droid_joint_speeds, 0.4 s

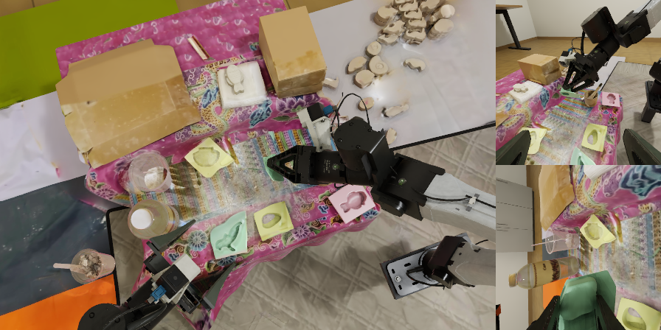R joints 34 78 43 1 -21 61, 295 -52 164, 45 73 -52, -3 -56 -82, 34. L joints -29 34 24 -1 35 10, 182 111 251, 43 -89 -15, -90 -43 -7, 91. Camera 144 60 843, 24 -8 -97, -32 -95 0

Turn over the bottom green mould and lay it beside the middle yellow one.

[-0.10, -0.11, -0.52, 1.20, -0.52, 0.77, 0.69, -0.38, 1.20, -0.09, 1.71, -0.13, -0.23, 0.12]
